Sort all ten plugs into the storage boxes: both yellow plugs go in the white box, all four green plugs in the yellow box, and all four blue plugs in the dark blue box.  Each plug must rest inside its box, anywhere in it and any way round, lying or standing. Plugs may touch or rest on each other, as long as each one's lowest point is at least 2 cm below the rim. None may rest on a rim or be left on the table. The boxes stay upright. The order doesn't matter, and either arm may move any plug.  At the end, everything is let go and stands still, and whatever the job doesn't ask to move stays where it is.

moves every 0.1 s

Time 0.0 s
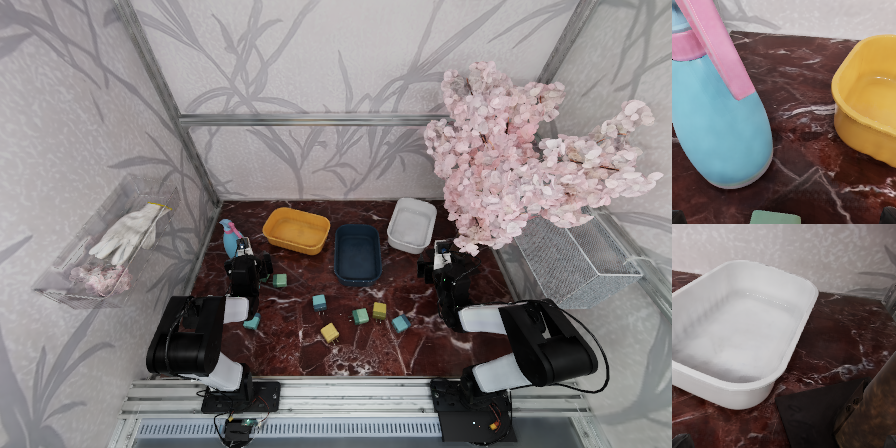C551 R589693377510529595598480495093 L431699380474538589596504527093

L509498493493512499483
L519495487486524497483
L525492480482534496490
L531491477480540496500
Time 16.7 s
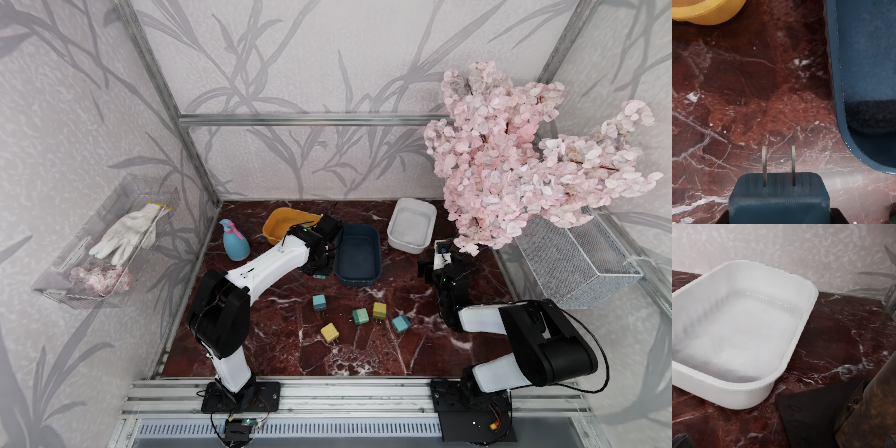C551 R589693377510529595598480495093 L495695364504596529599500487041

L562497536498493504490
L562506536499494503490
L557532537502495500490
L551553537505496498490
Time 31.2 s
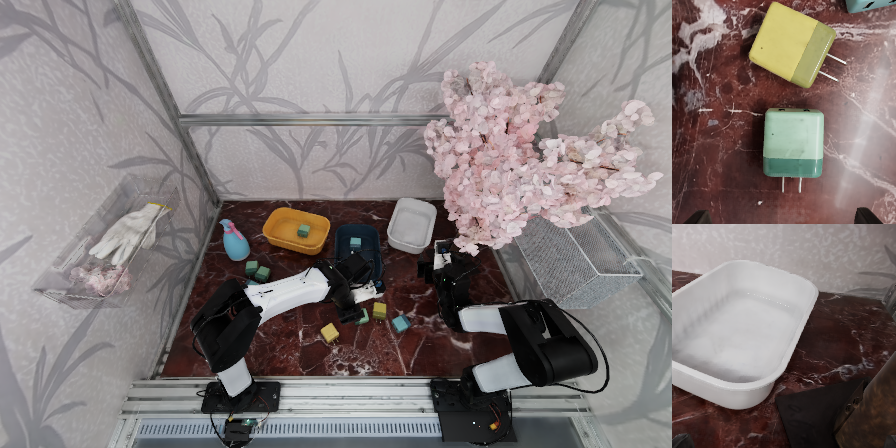C551 R589693377510529595598480495093 L519706334530595509527500404068

L502496497499502498500
L502497497
L501497498
L500497499
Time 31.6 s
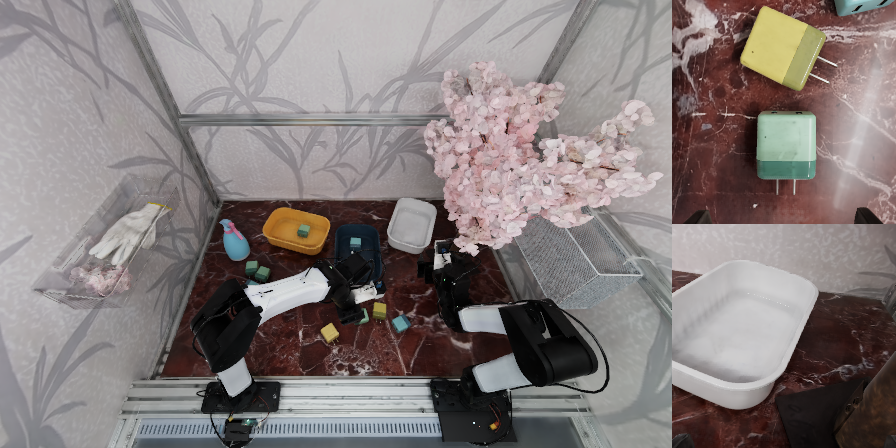C551 R589693377510529595598480495093 L519706334532595508526499403068

L499497500
L499497500
L500497500
L499498500
hold
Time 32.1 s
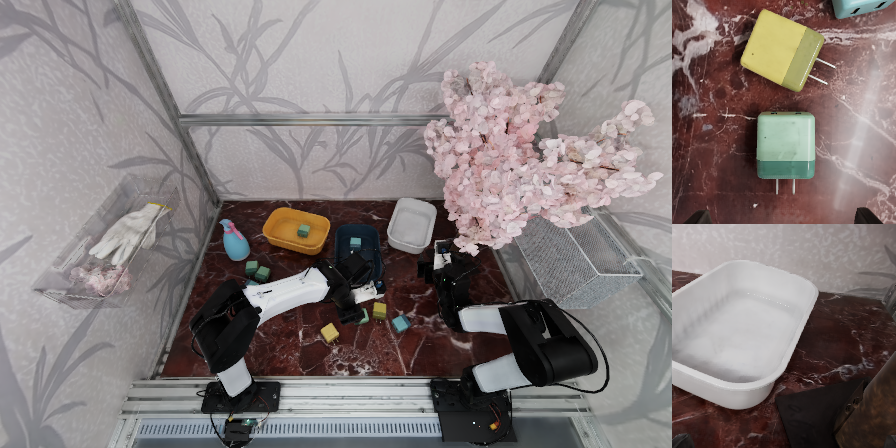C551 R589693377510529595598480495093 L520705334532594508526499403068

hold
hold
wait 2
L511516503501501499500
L522530506503502497500
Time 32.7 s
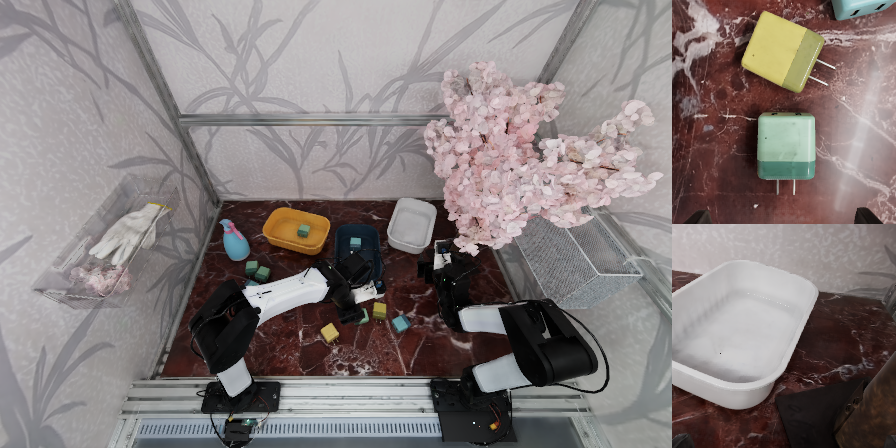C551 R589693377510529595598480495093 L520706334533594509526500403068

L525541508503501497500
L523549508
L513539505500499501500
L506527504499499502500
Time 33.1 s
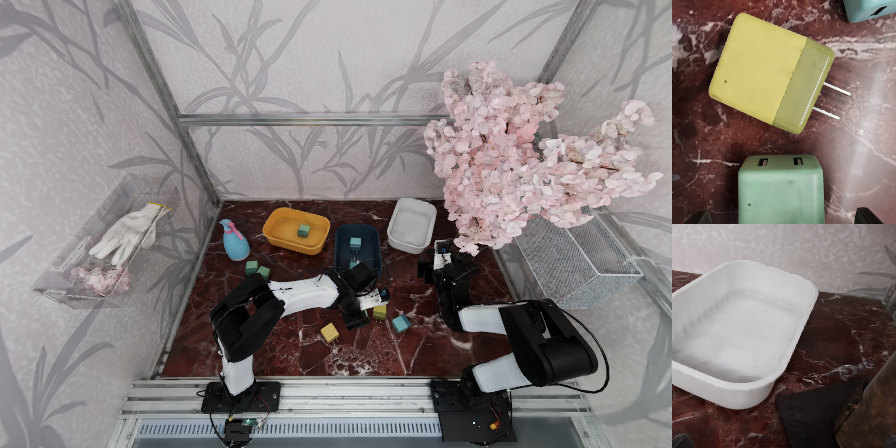C551 R589693377510529595598480495093 L524718334533594507523499403068

L503515503
L502511503
L502510502
L502510502
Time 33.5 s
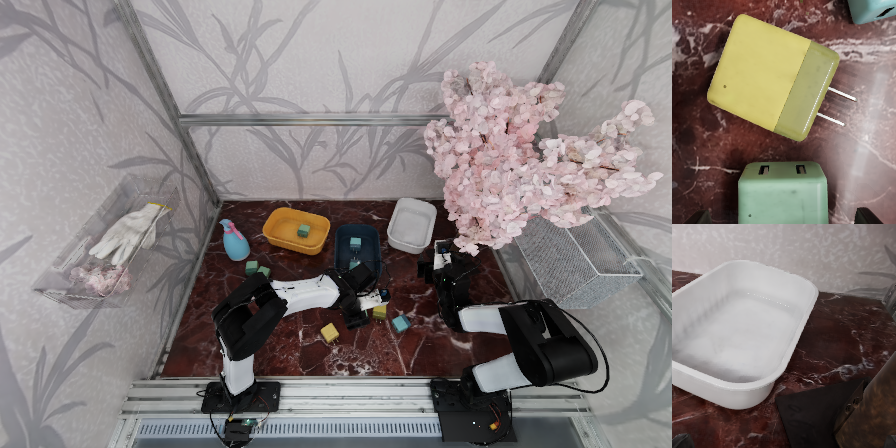C551 R589693377510529595598480495093 L525719334533594507523500403068

L501510502
L501510502
L501509502
L501505502
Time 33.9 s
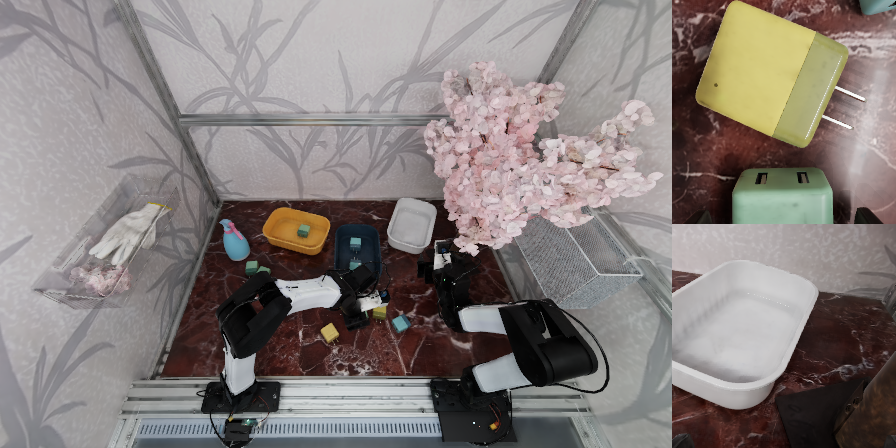C551 R589693377510529595598480495093 L525722334532595506523499403068

L502501502
L502499502
L501499501
hold
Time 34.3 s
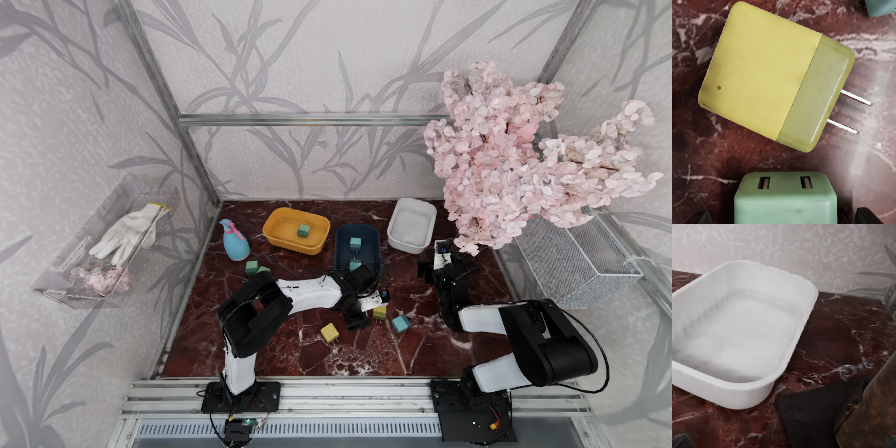C551 R589693377510529595598480495093 L525722335532595507524499403068

hold
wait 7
L501499500500500500460
L501499500500500500460
L500499500500500500478
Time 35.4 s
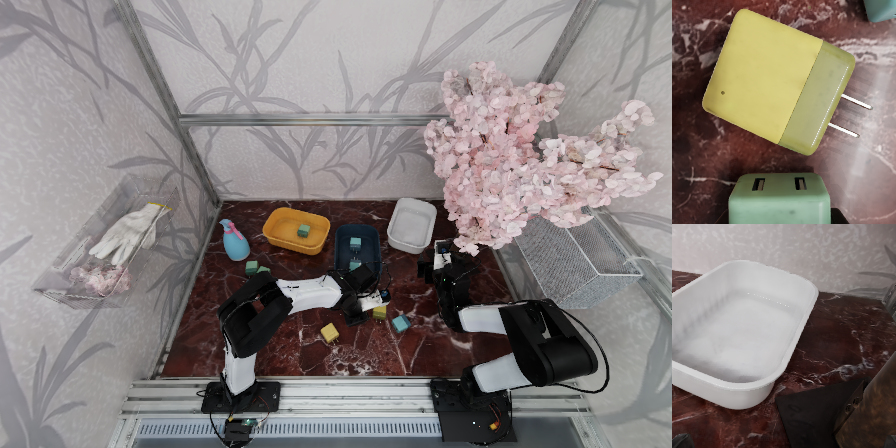C551 R589693377510529595598480495093 L525721335532594508524500403041

L499500500499500500488
L499500500499500500488
L499500500499500500488
L496478500499498501490
L492456501498496502490
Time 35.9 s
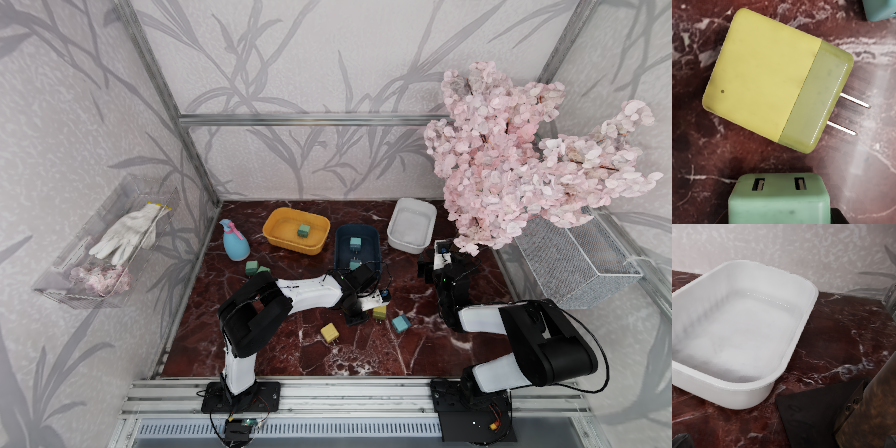C551 R589693377510529595598480495093 L525720335531595507524499403041

L482436510498489501490
L471423518499483500490
L458433536500478498490
L451450548500476498490
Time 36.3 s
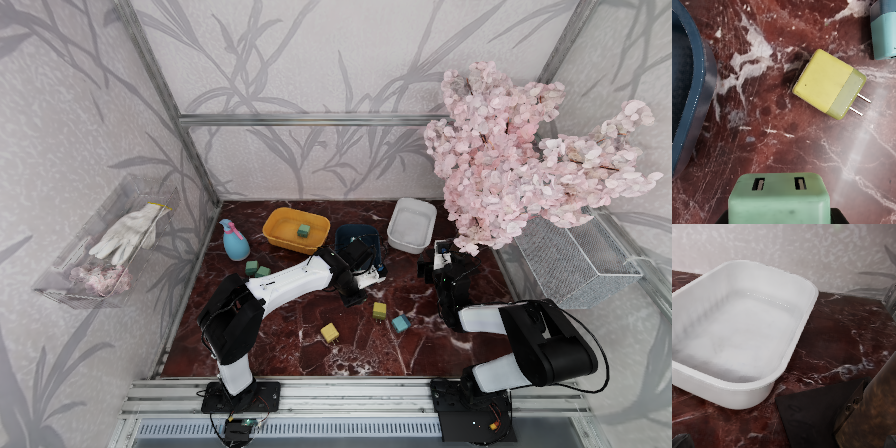C551 R589693377510529595598480495093 L522701342533594512536499407041

L447472559501473498490
L448484565502471497490
L449490568504470496490
L449494571505468495490
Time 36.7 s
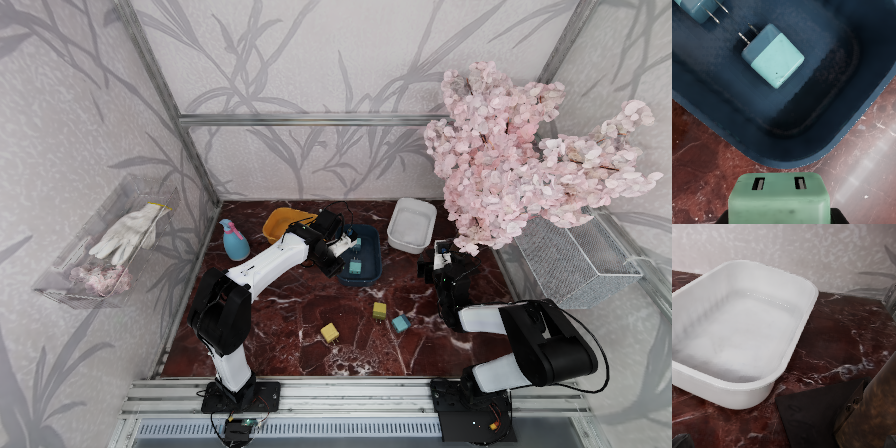C551 R589693377510529595598480495093 L502693366530592525566499425041

L447499571506467496490
L447500572507467496490
L447499572507467497490
L446498572507467497490
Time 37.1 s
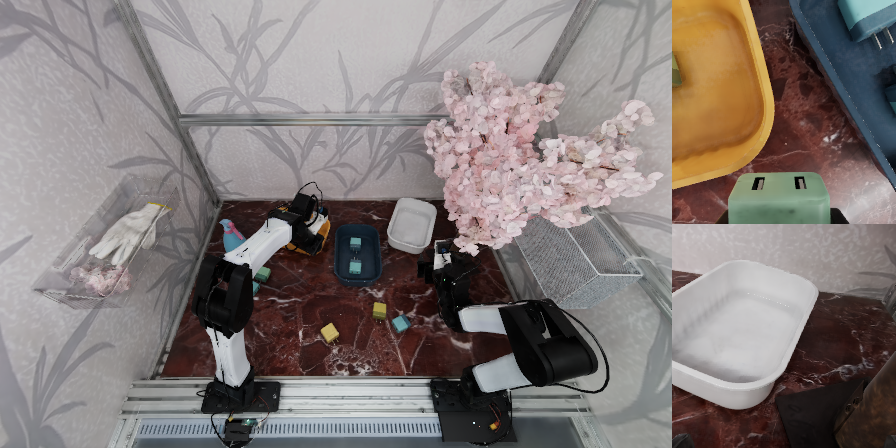C551 R589693377510529595598480495093 L484695388521591536588499452041

L445500571507468498490
L444503569507469499490
L445509568507471499490
L446514567507472499490
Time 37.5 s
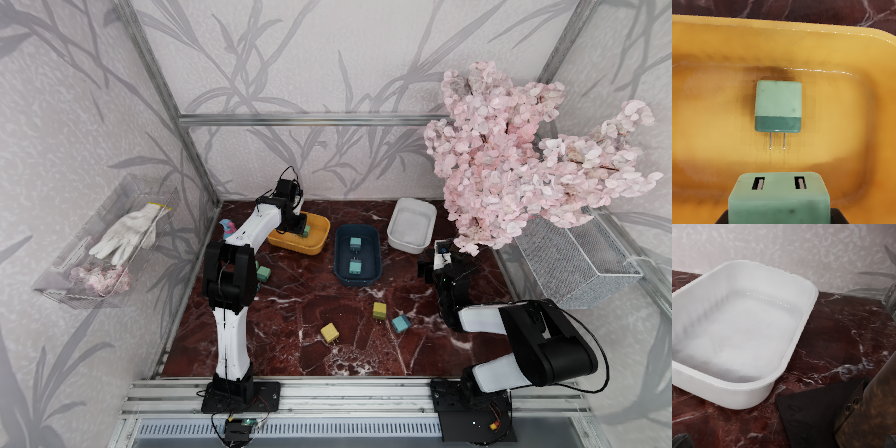C551 R589693377510529595598480495093 L467698409510589545598499481041

L450525565509475499490
L454534563510477500490
L472542543508487500490
L488544527506497500490
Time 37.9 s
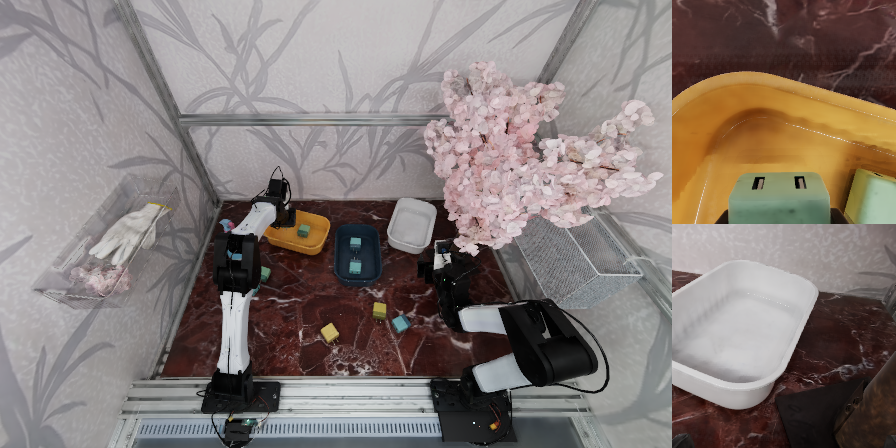C551 R589693377510529595598480495093 L455712425501587549600499501042

L497531509503501501490
L499520501501501501490
L499510500
L499506501
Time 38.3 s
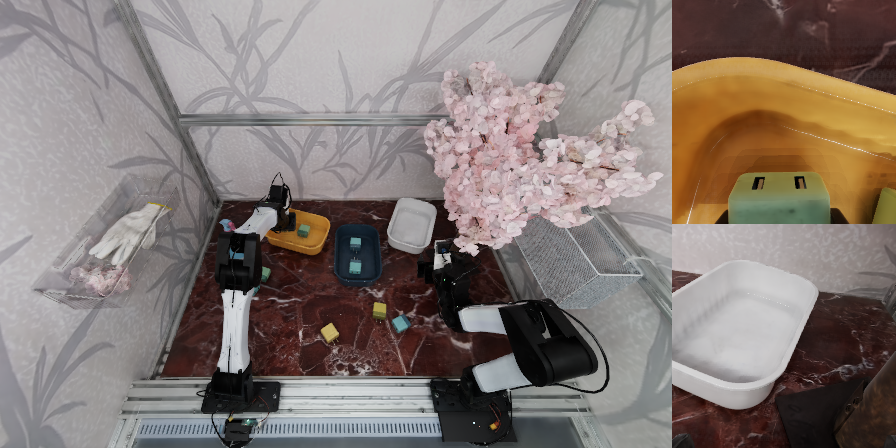C551 R589693377510529595598480495093 L454717425500587549600499501041

L498506500
L498506500
L498506500
L498505500
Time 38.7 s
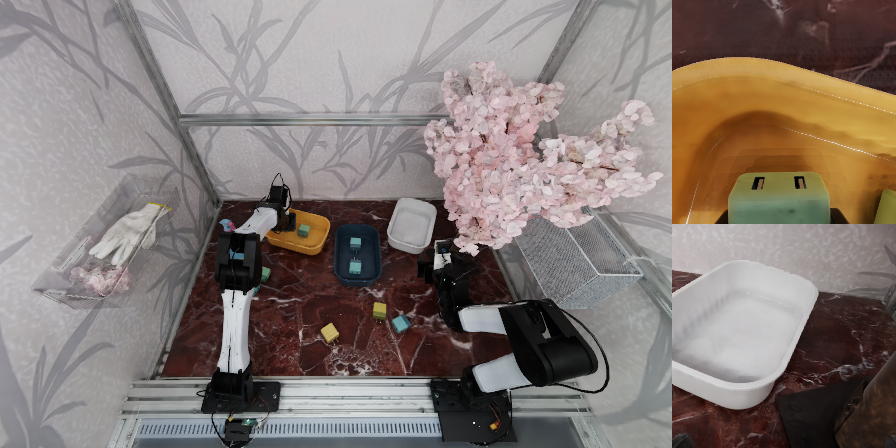C551 R589693377510529595598480495093 L454718425500587550600499501041

L499504500
L499503500
hold
hold
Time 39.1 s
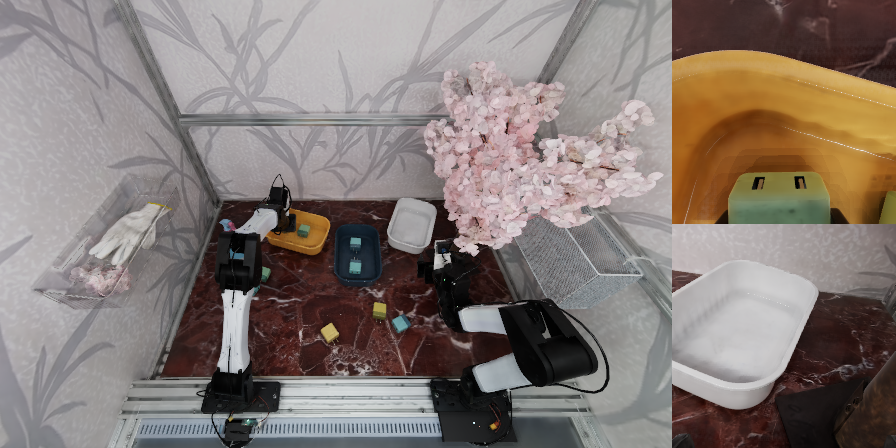C551 R589693377510529595598480495093 L454719425500587550600499500042

hold
hold
hold
L500500499500500500514
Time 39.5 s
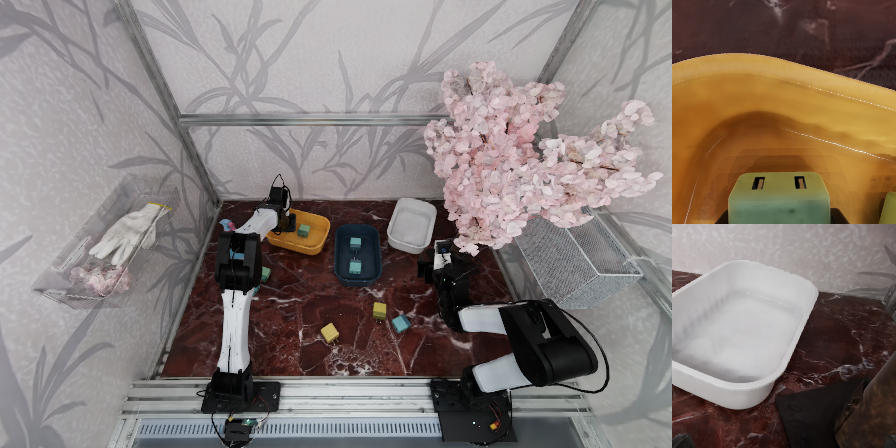C551 R589693377510529595598480495093 L454719425501586550600499500042

L500500499500500500511
L499500500500500500508
hold
hold
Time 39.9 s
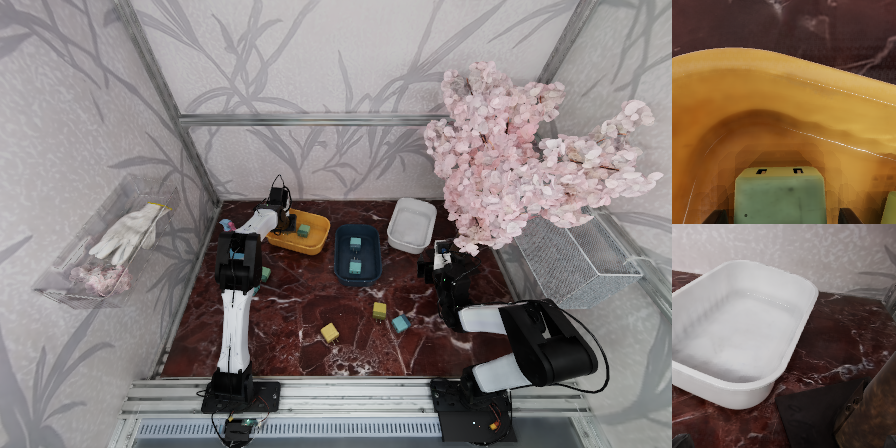C551 R589693377510529595598480495093 L454719425501586550600499500052

hold
L502473499501499500500
L502448498503499500500
L497426489502488501500
L492407482503477502500
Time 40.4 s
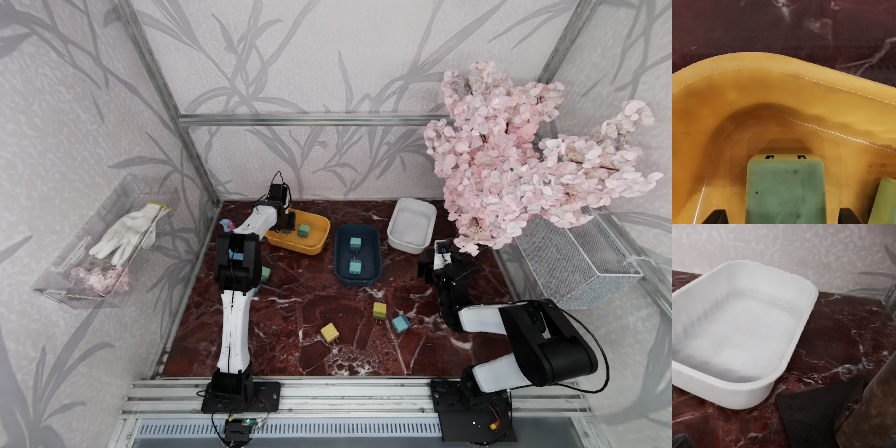C551 R589693377510529595598480495093 L453712424497587548600501504052

L488406472512469501500
L485417463520464499500
L477450438519459500500
L472473428518455500500
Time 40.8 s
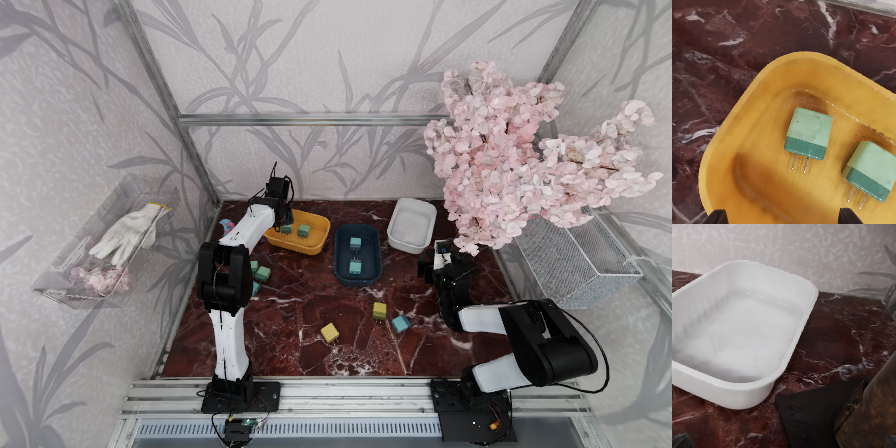C551 R589693377510529595598480495093 L451692412482582555596501529052

L469488416514452502500
L469492408511451503500
L468491404509452503500
L466493399506453502500
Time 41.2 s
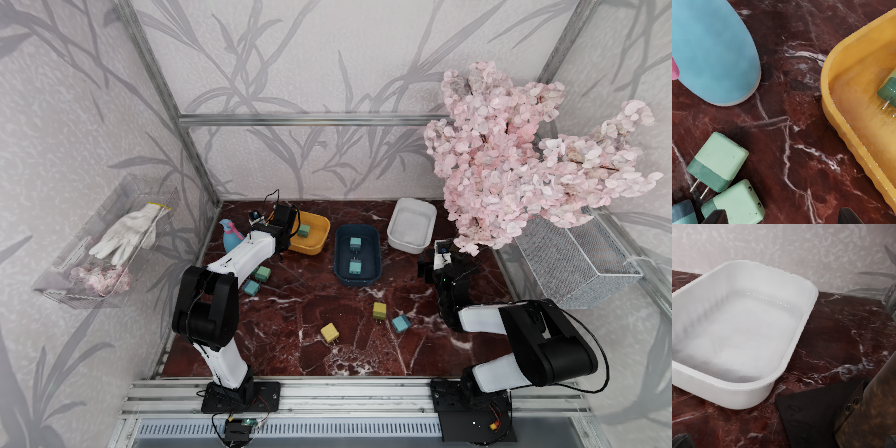C551 R589693377510529595598480495093 L444693380455577545572501569052

L479508396487461486500
L493523393470468470500
L490533435475478469500
L481539472484485476500
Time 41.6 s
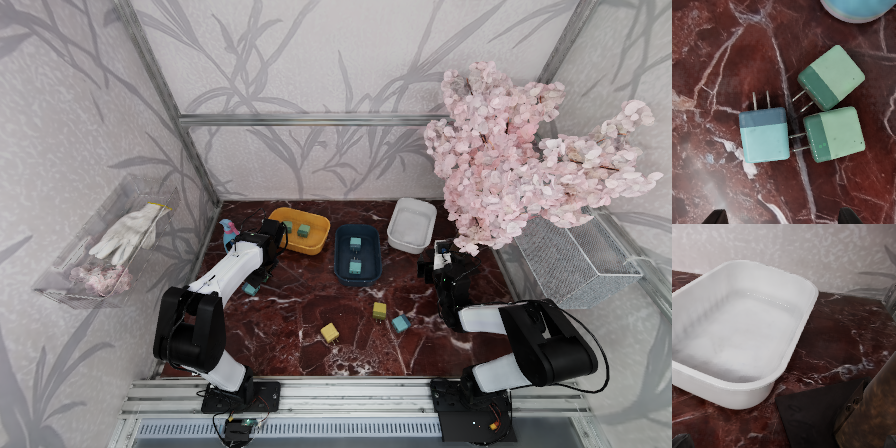C551 R589693377510529595598480495093 L438699357463591519549501587052

L487528493493492486500
L497517500497498492500
L504506498498501495500
L504502496498501497500
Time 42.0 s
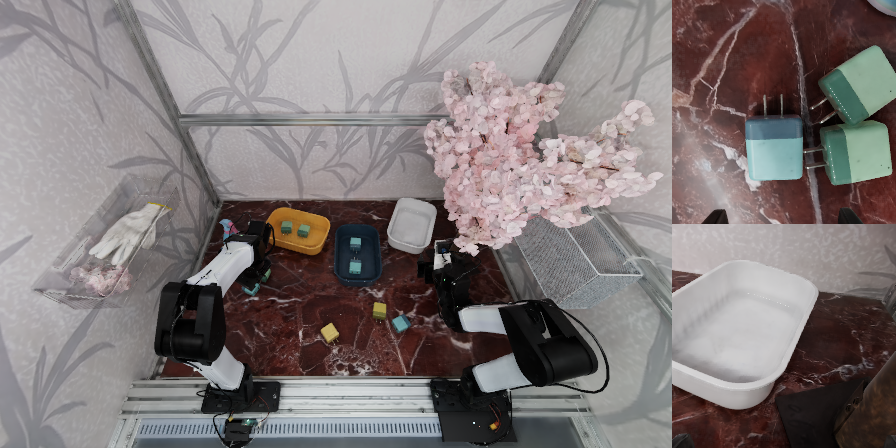C551 R589693377510529595598480495093 L436705357471594515544499590052

L502501494497500499500
L501501493497500499500
L500501493497500500500
L500501494
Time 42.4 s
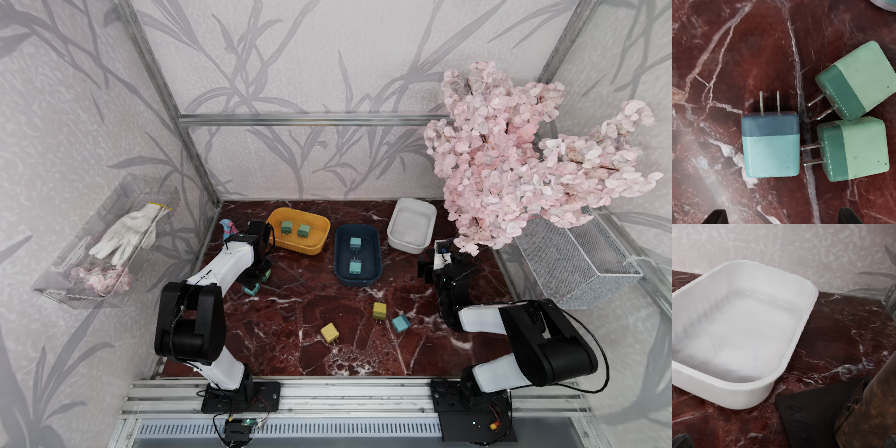C551 R589693377510529595598480495093 L436705357472595515544499590052

L500500495
L500500496
L500500497
hold
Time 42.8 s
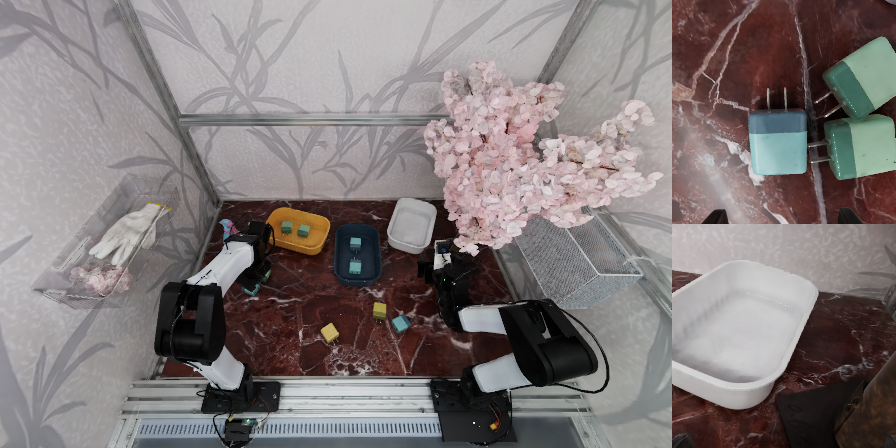C551 R589693377510529595598480495093 L436705356472595514544500590052

hold
hold
hold
L497499505501523500538
L494498510502547501538
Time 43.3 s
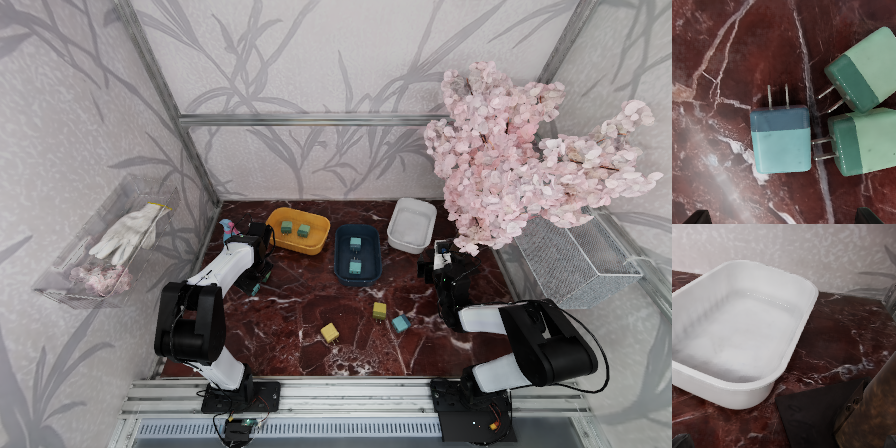C551 R589693377510529595598480495093 L436705355472595513548502588069

L494497510503561500521
L493492514506564500500
L497493515507565500500
L500497514507565500500
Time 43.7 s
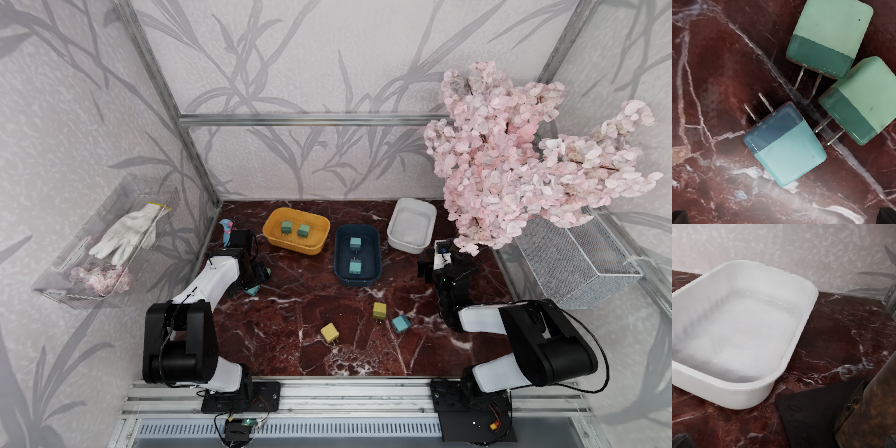C551 R589693377510529595598480495093 L433707354487596524590502544089

L500499514506564500500
L500500514507564499500
L501499514508563499500
L502501513508563499500
